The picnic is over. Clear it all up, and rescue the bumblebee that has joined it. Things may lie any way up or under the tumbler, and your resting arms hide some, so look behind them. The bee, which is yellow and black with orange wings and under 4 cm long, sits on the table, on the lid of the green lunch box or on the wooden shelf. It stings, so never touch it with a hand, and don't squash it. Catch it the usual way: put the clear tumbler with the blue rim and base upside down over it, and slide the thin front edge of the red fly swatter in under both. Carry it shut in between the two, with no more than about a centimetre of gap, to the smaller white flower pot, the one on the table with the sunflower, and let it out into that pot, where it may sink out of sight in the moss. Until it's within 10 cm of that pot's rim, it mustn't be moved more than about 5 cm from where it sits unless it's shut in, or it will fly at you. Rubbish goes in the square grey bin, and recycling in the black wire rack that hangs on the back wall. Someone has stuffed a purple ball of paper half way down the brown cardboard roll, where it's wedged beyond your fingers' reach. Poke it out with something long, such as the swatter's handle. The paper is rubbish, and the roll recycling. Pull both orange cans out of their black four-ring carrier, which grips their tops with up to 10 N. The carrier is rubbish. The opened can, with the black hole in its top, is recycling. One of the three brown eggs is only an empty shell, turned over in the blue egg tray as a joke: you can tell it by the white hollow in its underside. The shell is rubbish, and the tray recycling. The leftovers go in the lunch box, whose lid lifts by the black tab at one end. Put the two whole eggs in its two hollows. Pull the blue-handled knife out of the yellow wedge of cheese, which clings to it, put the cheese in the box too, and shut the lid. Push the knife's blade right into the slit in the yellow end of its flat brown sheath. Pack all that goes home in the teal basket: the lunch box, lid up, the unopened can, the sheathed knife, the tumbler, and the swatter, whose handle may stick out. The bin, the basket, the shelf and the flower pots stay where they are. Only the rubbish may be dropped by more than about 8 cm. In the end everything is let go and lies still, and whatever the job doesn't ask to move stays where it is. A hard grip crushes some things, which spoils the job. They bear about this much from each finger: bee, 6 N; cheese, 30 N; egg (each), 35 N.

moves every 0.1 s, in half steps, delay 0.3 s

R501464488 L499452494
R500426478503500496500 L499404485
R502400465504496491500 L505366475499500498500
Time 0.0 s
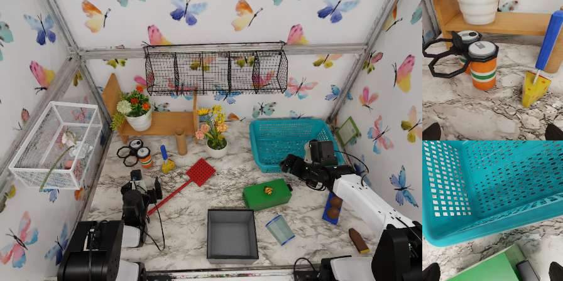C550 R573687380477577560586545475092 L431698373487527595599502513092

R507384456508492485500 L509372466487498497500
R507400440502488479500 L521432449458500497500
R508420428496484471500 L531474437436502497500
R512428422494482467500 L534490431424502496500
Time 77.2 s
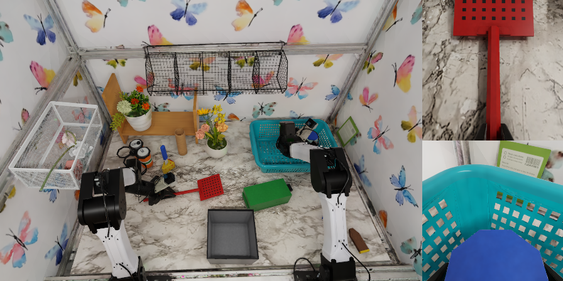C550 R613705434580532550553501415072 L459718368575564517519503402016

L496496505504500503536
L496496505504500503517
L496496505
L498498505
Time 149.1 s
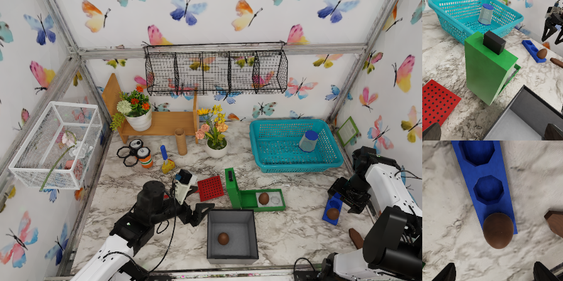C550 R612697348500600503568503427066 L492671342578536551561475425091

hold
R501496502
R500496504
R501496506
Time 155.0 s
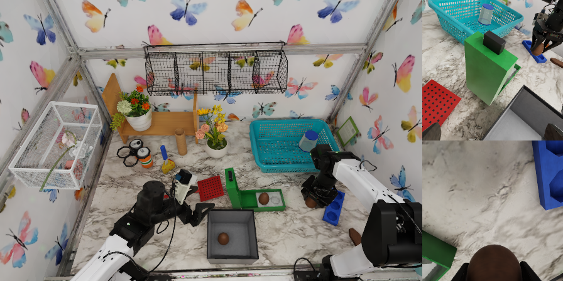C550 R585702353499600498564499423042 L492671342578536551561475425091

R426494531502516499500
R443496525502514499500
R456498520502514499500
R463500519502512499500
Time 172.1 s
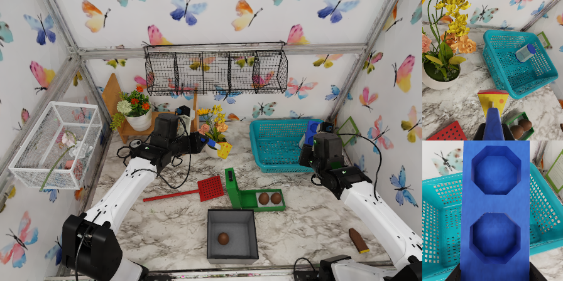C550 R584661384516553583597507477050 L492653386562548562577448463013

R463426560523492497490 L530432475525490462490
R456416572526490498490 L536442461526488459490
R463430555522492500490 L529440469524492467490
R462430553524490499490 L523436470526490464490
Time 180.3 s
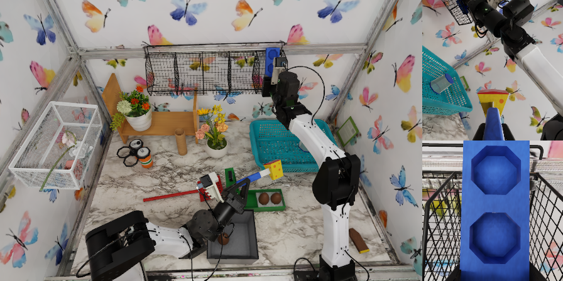C550 R556633453496509600600501504050 L524658349560477577529417452013

hold
hold
hold
R499478471497502499500
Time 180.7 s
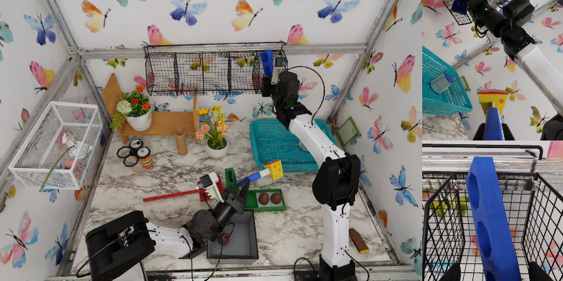C550 R556633453496509600600501504057 L524658349560477577529417452013

R497452443493502499500
R498430409498502501500
R498396377506500503500
R499400397512498505500
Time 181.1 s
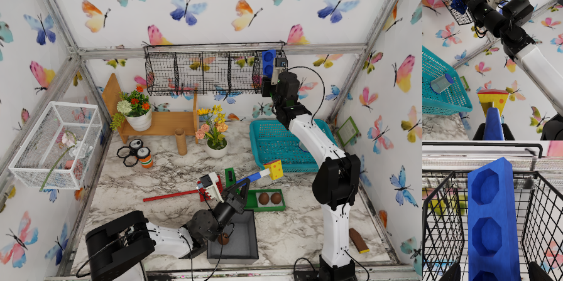C550 R556634453497511599600501503057 L524658349560477577529417452013

R501422405506502508500
R502462411496504509500
R498496413487504509500
R496502405480506517500
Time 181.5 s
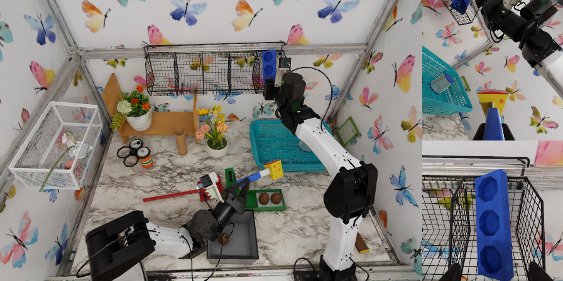C550 R556623438497509600600502502057 L524658349560477577529417452013

R500498399476512528500
R502502391472516537500
R505510387468518539500
R508508388469518541500
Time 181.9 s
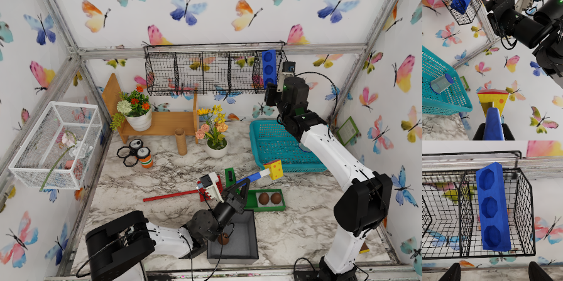C550 R555626427500519598600509499057 L524658349560477577529417452013

R510506389467520542500
R509512387467520542500
R508512385466520542500
R506510385467518544500
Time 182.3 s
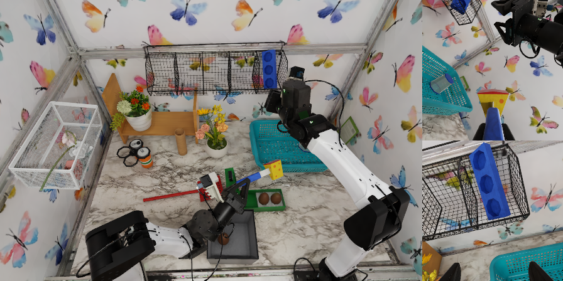C550 R555626414502530595596525490057 L524658349560477577529417452013

R505510383467516544500
R507502409476512533500
R504506408474510532500
R500508403471510535500
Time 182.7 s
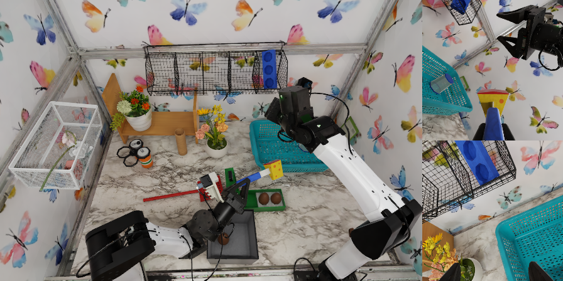C550 R554631401502546589588541476057 L524658349560477577529417452013

R497512389467510540500
R498512379466512542500
R503518379465514541500
R505528383461516538500
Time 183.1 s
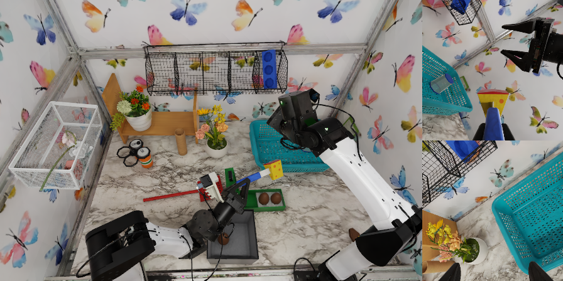C550 R554635390500558581579550464057 L524658349560477577529417452013

R504530403467512528500
R503534402465512527500
R502536395462512531500
R501532385462514535500
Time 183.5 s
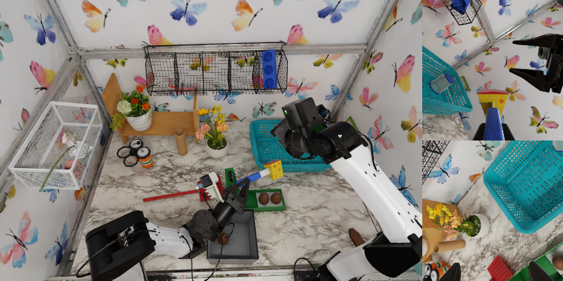C550 R554637377494569572564558450057 L524658349560477577529417452013

R504526385462512535500
R504520403469510527500
R504518417472508524500
R502522425474506520500
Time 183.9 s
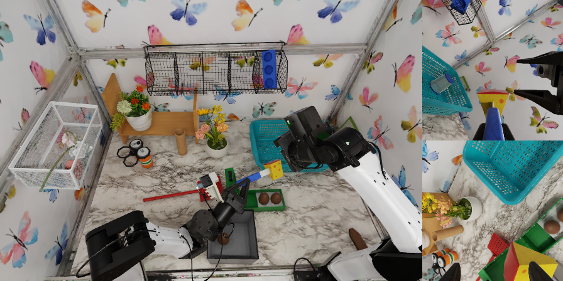C550 R553642365487578562551559437057 L524658349560477577529417452013

R502520429477504516500
R503514436481504515500
R504508442483502511500
R506508450486500507500
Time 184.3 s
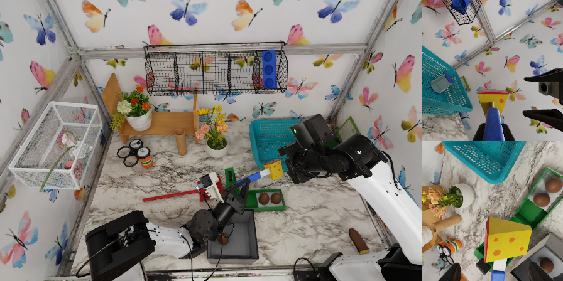C550 R553645356480582554539557428057 L524658349560477577529417452013

R506504463491500505500
R506502477495498503500
R505498484
R505496488500498500500
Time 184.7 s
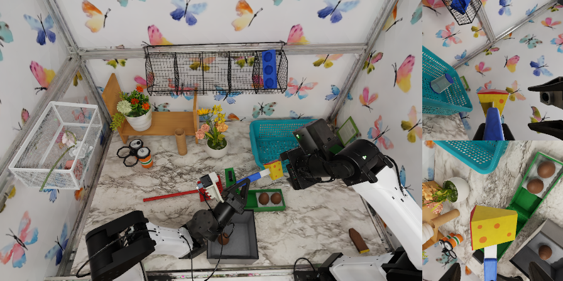C550 R553646352476583550533555423057 L524658349560477577529417452013

R506494490
R505496488
R507496487
R509496486
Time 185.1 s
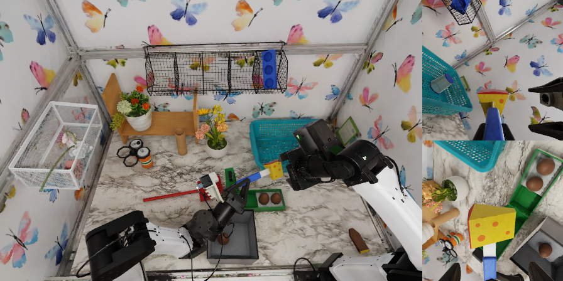C550 R552646352476583550532556423057 L524658349560477577529417452013

R509498486
R509498486
R509498486
R509498486
R508498489
R505498493
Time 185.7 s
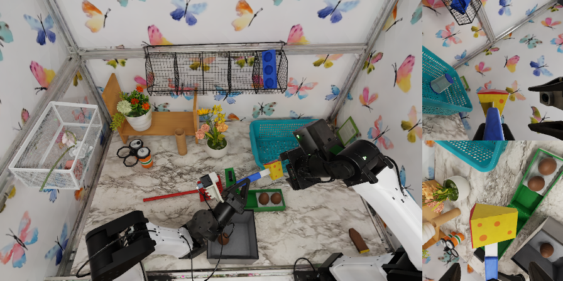C550 R552646352476583550532556423057 L524658349560477577529417452013

hold
hold
hold
hold
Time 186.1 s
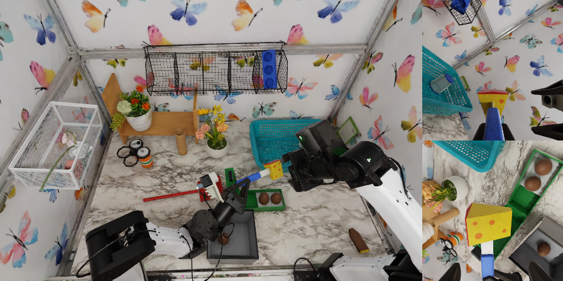C550 R553646350476583550532555423057 L524658349560477577529417452013

R498498501500498500534
R498498501500498500534
R498498501500498500518
R496498502
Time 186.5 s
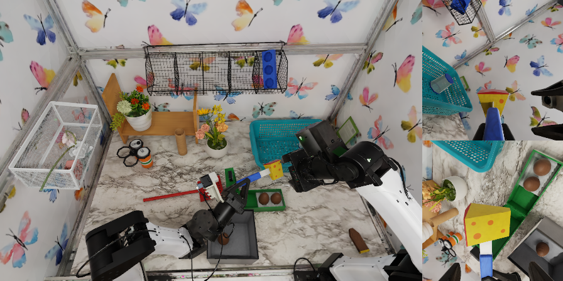C550 R553646350476583550533555423065 L524658349560477577529417452013

hold
hold
R491522518499498503500
R485540532
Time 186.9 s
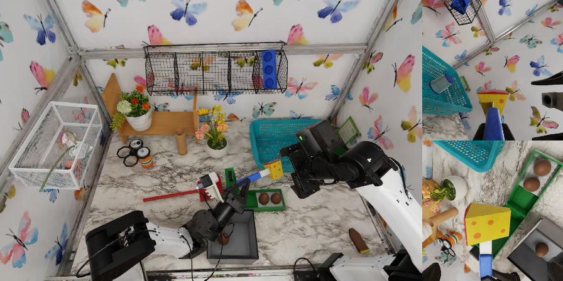C550 R553645350476583550533555424091 L524658349560477577529417452013

R480554540499496503500
R481546537500496504500
R481536532503496505500
R482528530503496505500
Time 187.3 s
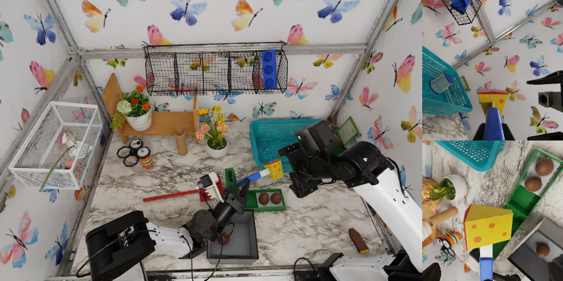C550 R553648352475584549534555424091 L524658349560477577529417452013

R484530526
R487528523
R488526520
R490524519503502501500
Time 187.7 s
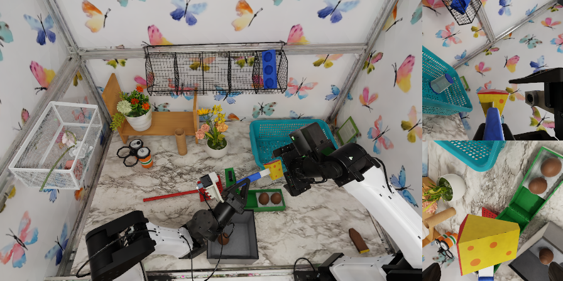C550 R551654356473583548534555424091 L524658349560477577529417452013

R490524519
R491526518
R493522517
R496518513
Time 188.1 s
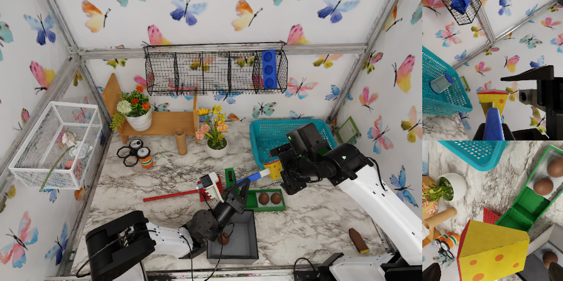C550 R549656358472583549535556425091 L524658349560477577529417452013

R498516510
R501514506
R501514506
R501514506
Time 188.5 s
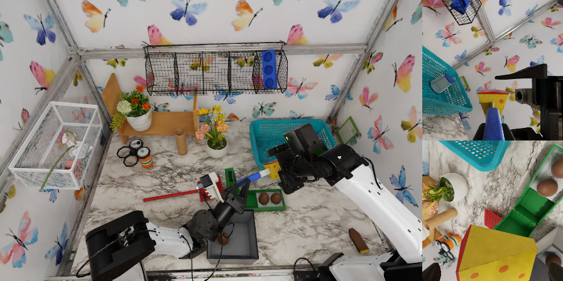C550 R548657359472582549534557425091 L524658349560477577529417452013

R503514505
R503512505
R502508504
R502502504
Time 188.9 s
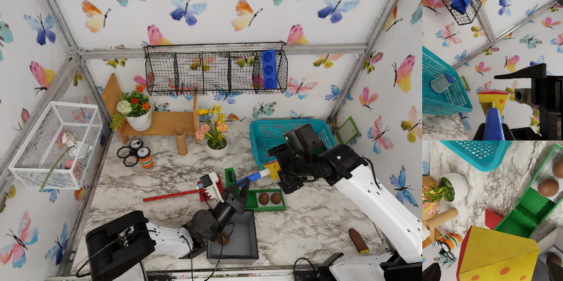C550 R548658360472582549534556425091 L524658349560477577529417452013

hold
hold
R500500500501502502495
R500500500501500502495
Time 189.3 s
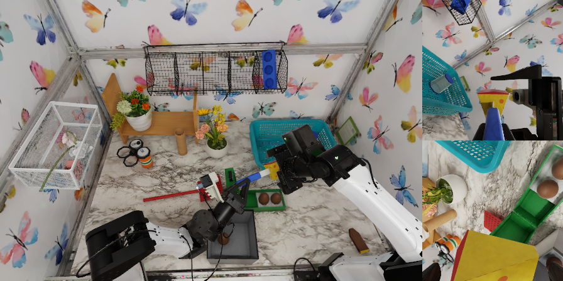C550 R548659360472583549534556425091 L524658349560477577529417452013

R500500500500500500493
R499498498500500500493
R499496498501500502493
R502496499501500502493
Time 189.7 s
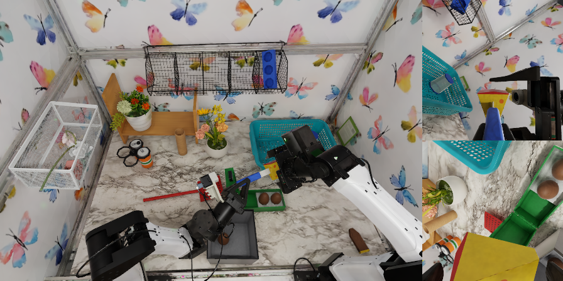C550 R548660360473583550533556424086 L524658349560477577529417452013

R502498499500500500493
R499498498500500500493
R499496498500500500493
R502496499500500500493
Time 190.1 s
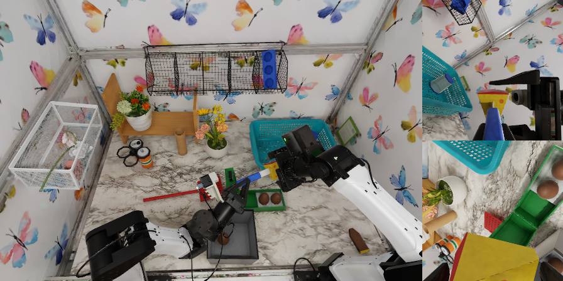C550 R548660360473583550533556424075 L524658349560477577529417452013

R502496499500500500493
R500498500500500500493
R499498498500500500493
R499496498500500500493
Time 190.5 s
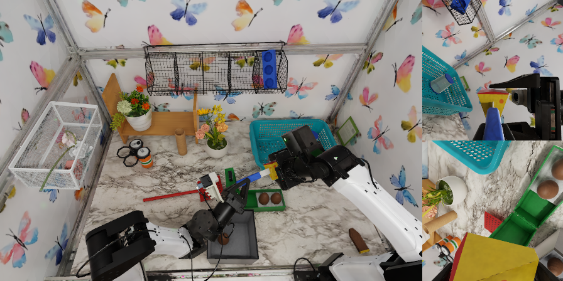C550 R548660360473583550533556424064 L524658349560477577529417452013

R500496500501500502493
R500496500501500502493
R500496500501500502495
R500496500501500502506
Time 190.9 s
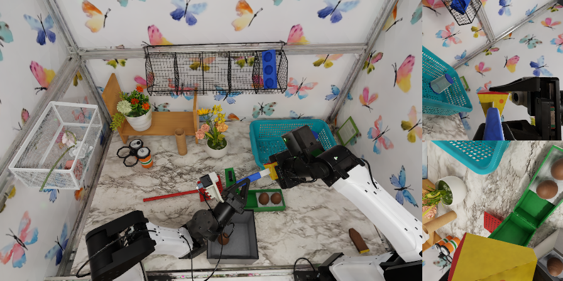C550 R548660360473583549533556424057 L524658349560477577529417452013

hold
hold
hold
hold
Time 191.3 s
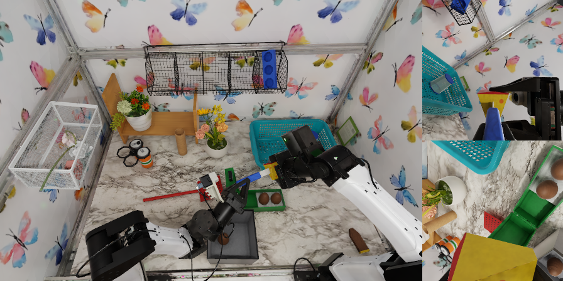C550 R548659360473583549533556424057 L524658349560477577529417452013

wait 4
R512498505 L487500493
R521498510503498501500 L478500489
R529498512 L470498486
R531498513 L470500486
R541502522507504492500 L477504490
R550506528509508486500 L483508493
R556510534508510485500 L485510497
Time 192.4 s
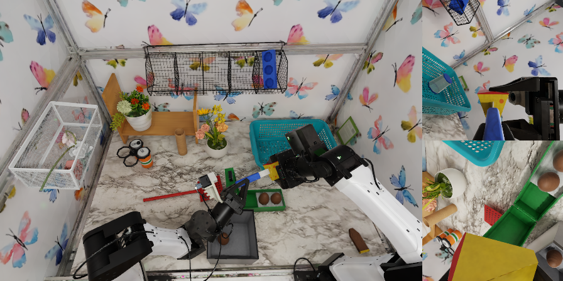C550 R547659359466582546533556424057 L523657348561476576528417452013

R548510532508510485500 L487510497
R531510520504502487500 L492510497
R519510515502498490500 L495508498
R513510511501498493500 L496508500
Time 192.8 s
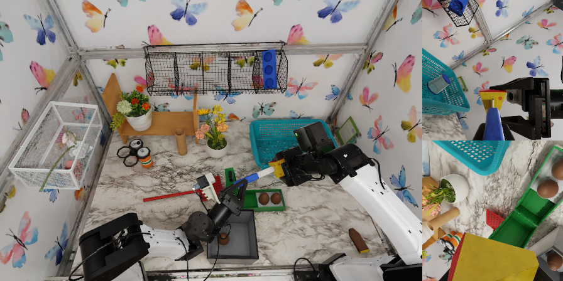C550 R554658362469582549530557424057 L522657347560476576528417452013

R507510510501498493500 L497508499
R501510506500498496500 L497506499
R501510506500498496500 L497506499
R501510506 L497504499
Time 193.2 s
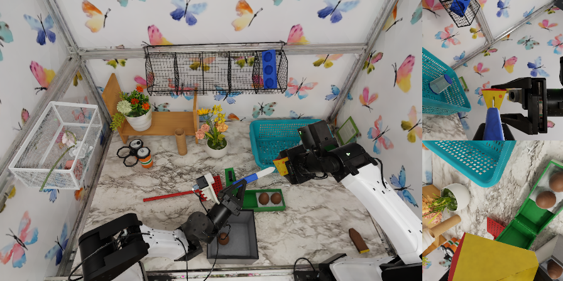C550 R556658363471582550531557424057 L521657348560476576528417452013

R501510506500498496500
R501510506
R501510506
R500510504
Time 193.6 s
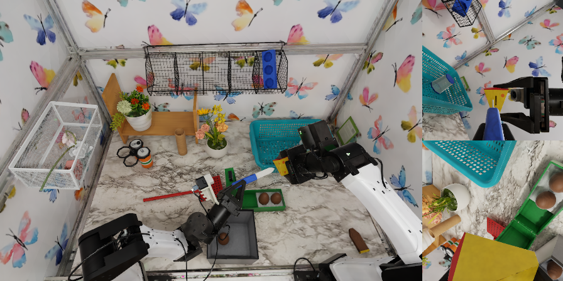C550 R556658363471582550531557424057 L521658347560477577529417452013

R499508503
R501506502
R502506499
R502504499
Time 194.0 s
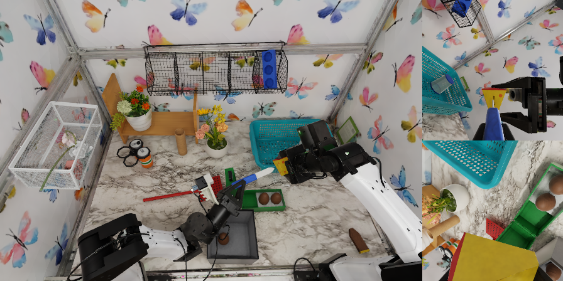C550 R556659364472582550532557425057 L521658347560477577529417452013

hold
hold
hold
hold
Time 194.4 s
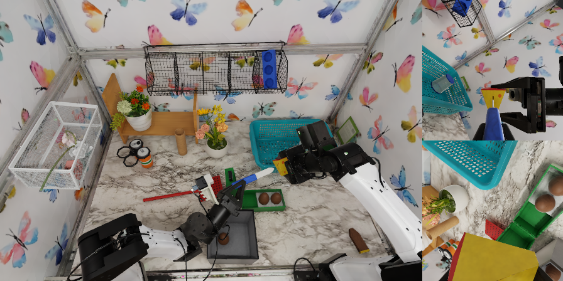C550 R556659364472582550533557424057 L521658347560477577529417452013

R487528496487504493500 L483504484501498502490
R472554494477510485500 L464506469501498506490
R474558493475512486500 L461504468501496506490
R469560489472516485500 L460498467
R472554490473520487500 L460504467
R475542490477516490500 L467514474501498506490
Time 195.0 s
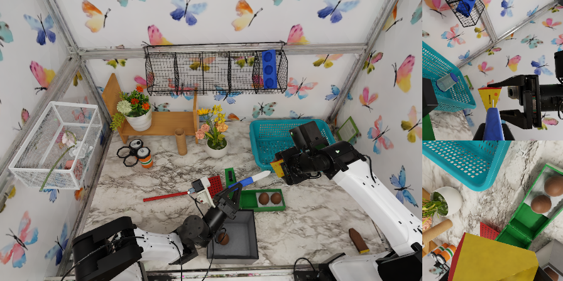C550 R553665364476586544535550421057 L517659345560478577531417453013

R471546492477518490500 L464510474
R470548491474518489500 L462508470
R470540491477516490500 L467508470
R466548486473516491500 L465504471
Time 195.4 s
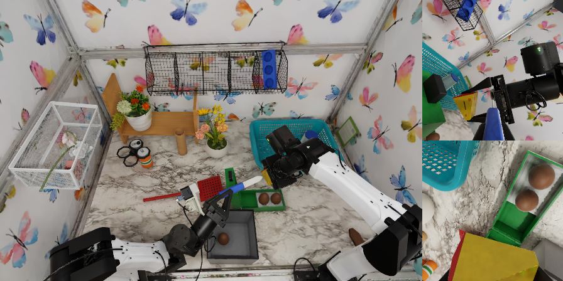C550 R548676363485594532534535413057 L510658339559477577531418452013

R468548481471516492500 L467510474498498505490
R464546478470516493500 L467516474497498508490
R467544479471514492500 L470516477497498508490
R473534478474512493500 L479520481498498510490
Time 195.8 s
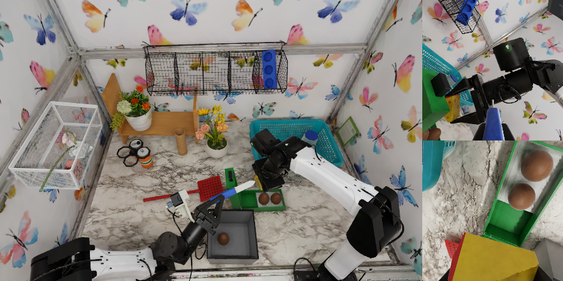C550 R543686364492597521531523408057 L503657334559476577530418451013

R479524477477512494500 L486524487497498513490
R484518477479510495500 L490522489499498512490
R487514475482510496500 L491518491498498510490
R489512474482508496500 L494518492498498510490
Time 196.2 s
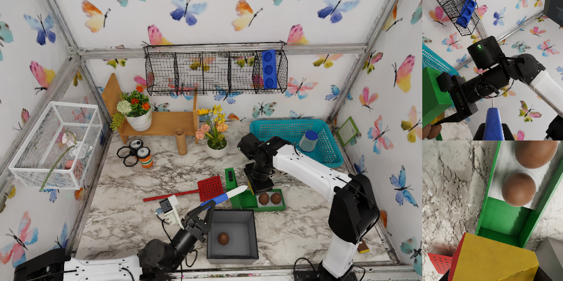C550 R538694363497599511527511404057 L498657330559475577528417451013

R490510476484506495500 L496516493498498510490
R491506478484506495500 L498516496500498509490
R499504480487504496500 L502510499500500504490
R507502483489504497500 L504504500498502501490
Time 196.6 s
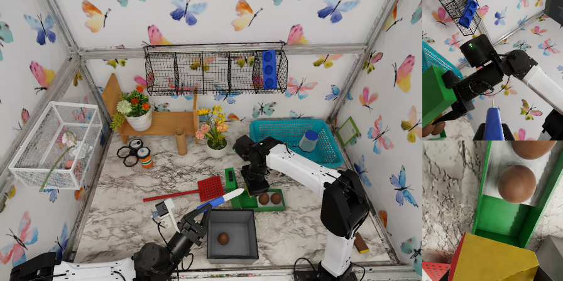C550 R535698363498600506524506403057 L495657328559475577529418452013

R509500482491504496500 L506500499
R509500482491504496500 L506500499
R509500482491504496500 L506500499
R509498482491504496500 L507500501
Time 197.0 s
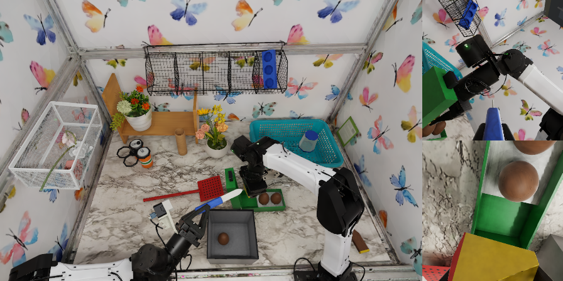C550 R535699363499600504524504403057 L494657327558475577529418451013

R509500482491504496500 L507500501
R509500482492502497500 L506500499
R506498486492502497500 L508500498
R502498490 L508500498
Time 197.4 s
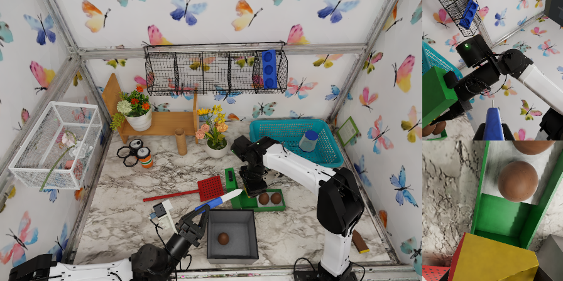C550 R535699363499600504523504403057 L494657327558475577529417452013

R502498495 L506498499
L504494498
R497498504 L502492499
R496498505 L500492500
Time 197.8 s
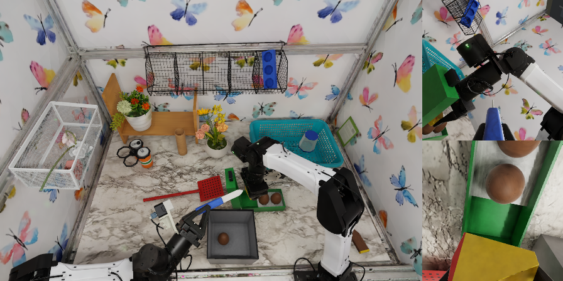C550 R536699361501600500522500403057 L495658327559477577530417452013

R497500504 L500492500
L500494500
hold
hold
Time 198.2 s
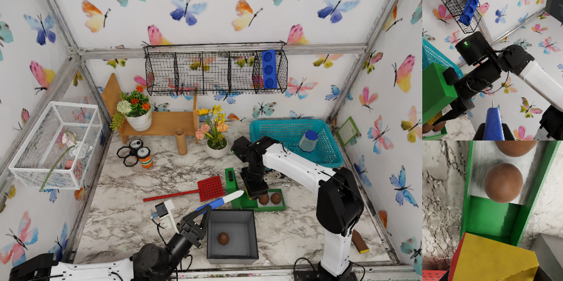C550 R536699361501600500522500402057 L495658327560476577529417452013

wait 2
R498514501500500509500
R494526501498498519500
R495542498498498517500
R496538500500498513500
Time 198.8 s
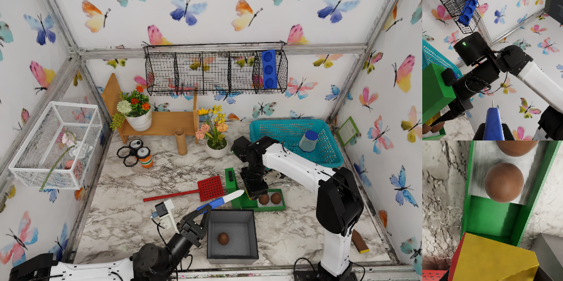C550 R535699361500600500522500402057 L495657327560476577529417452013

R493528504504496512500
R493524504503496510500
R495522503501496506500
R496518502503496505500
